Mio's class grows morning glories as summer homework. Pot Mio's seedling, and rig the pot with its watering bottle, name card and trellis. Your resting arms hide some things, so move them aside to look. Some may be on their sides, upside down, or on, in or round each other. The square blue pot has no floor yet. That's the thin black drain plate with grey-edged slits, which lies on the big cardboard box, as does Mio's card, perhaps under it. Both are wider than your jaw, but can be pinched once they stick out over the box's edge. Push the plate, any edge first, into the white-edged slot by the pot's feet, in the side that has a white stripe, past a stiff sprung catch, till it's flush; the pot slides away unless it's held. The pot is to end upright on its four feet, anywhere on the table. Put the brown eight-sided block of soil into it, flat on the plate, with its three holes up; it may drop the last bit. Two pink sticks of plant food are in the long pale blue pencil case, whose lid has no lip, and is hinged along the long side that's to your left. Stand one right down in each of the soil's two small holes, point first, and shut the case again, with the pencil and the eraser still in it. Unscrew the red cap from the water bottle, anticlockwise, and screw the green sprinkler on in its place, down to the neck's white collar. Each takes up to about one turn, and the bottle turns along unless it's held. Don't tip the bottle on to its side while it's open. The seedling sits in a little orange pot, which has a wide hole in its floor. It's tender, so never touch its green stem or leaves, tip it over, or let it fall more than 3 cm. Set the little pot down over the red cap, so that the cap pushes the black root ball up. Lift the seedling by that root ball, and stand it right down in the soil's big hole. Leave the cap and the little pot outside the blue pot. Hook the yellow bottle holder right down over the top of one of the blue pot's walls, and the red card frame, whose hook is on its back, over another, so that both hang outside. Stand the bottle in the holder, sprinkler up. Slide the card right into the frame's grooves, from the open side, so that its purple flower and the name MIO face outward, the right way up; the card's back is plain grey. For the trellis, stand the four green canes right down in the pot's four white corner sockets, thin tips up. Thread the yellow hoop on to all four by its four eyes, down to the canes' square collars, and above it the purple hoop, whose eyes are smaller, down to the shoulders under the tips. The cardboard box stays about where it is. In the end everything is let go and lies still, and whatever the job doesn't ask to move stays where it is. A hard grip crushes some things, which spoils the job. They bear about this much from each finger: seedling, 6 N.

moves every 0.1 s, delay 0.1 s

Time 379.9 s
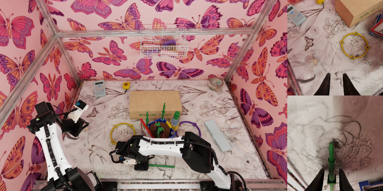C551 R495717311515599497506502600027 L423667346536576554584498446022

hold
hold
R500500500500500500473
R500500500500500500472
R500500500500500500490
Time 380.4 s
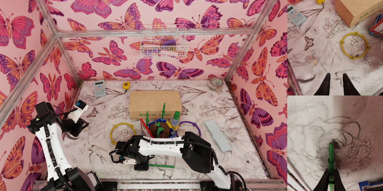C551 R495717312515599497506502600010 L423667346536576554584498446022

R501500500500500500491
R500500500500500500491
R500500500500500500491
R503493499
R505487498500500498491
R507469500500501501491
R508452501501502504491
